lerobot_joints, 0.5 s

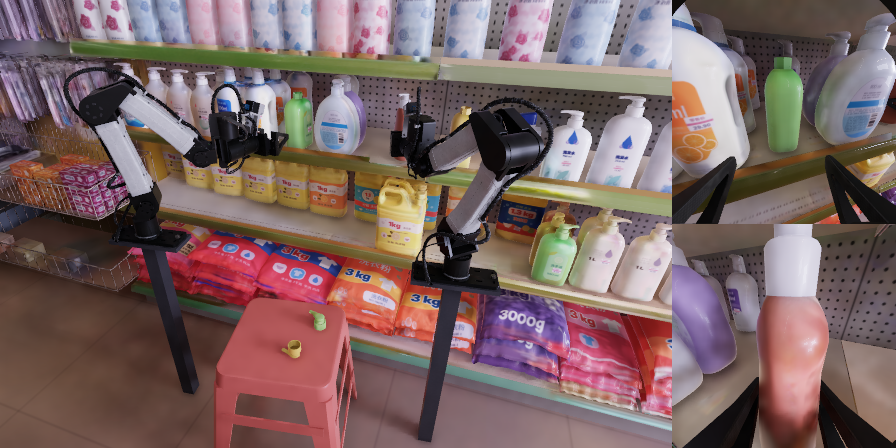R joints 36 66 26 38 20 0, 336 -251 388, 96 27 -3, 27 -96 1, 53. L joints -64 79 32 47 -41 0, 268 129 387, 92 -38 0, -38 -92 1, 93. Camera -844 -299 774, 84 18 -51, 21 -98 0
{"right_j1.pos": 35.7, "right_j2.pos": 66.1, "right_j3.pos": 26.2, "right_j4.pos": 38.3, "right_j5.pos": 20.1, "right_j6.pos": -0.3, "right_grip.pos": 56, "left_j1.pos": -63.7, "left_j2.pos": 78.6, "left_j3.pos": 31.8, "left_j4.pos": 46.9, "left_j5.pos": -41.1, "left_j6.pos": -0.3, "left_grip.pos": 99}

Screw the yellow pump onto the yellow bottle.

{"right_j1.pos": 35.7, "right_j2.pos": 66.0, "right_j3.pos": 24.7, "right_j4.pos": 41.0, "right_j5.pos": 19.3, "right_j6.pos": -0.1, "right_grip.pos": 97, "left_j1.pos": -63.7, "left_j2.pos": 78.6, "left_j3.pos": 31.8, "left_j4.pos": 46.9, "left_j5.pos": -41.1, "left_j6.pos": -0.3, "left_grip.pos": 100}
